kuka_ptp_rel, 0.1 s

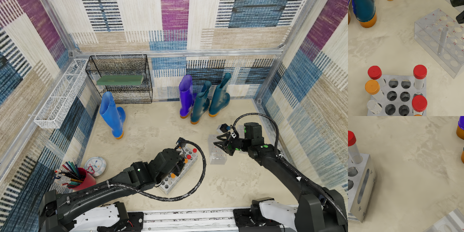R joints 7 68 41 -14 -37 -31, 309 -161 167, 50 67 -54, 82 -58 4, 34. L joints -63 63 50 -22 -21 -11, 213 28 226, 66 -51 -55, -63 -77 -4, 14. Camera -107 58 887, 63 -1 -78, -3 -100 -1

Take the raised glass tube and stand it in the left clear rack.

R: PTP_REL {A1 0.51, A2 0.68, A3 1.83, A4 -1.19, A5 -0.48, A6 -0.56}
R: GRIP(35.6)
L: PTP_REL {A1 1.45, A2 0.36, A3 0.11, A4 0.37, A5 1.95, A6 1.13}
L: GRIP(10.7)
